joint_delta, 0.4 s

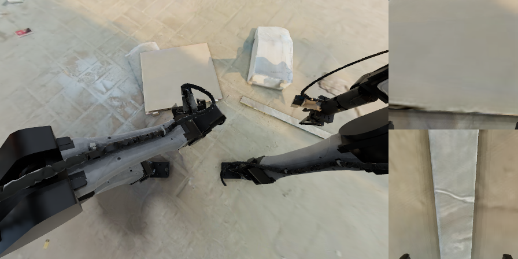R joints -49 115 89 -64 0 -112, 245 -504 71, -1 0 -100, 89 -45 -1, 69. L joints -56 89 45 -20 -56 -57, 286 40 115, 83 24 -50, 27 -96 -2, 93. Camera 62 4 550, 24 1 -97, 1 -100 0

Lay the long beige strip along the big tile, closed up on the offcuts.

R500500500500500500499 L569347499339594512501
